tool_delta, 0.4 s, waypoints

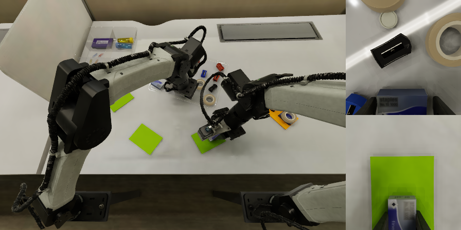R 134 519 162, -37 91 -18, -44 -1 90, 28. L 28 524 349, 14 96 24, 87 -1 -49, 65. Camera 541, -2 91 42, 100 3 0

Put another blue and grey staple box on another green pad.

R499500500500499500489 L500499498500500500499
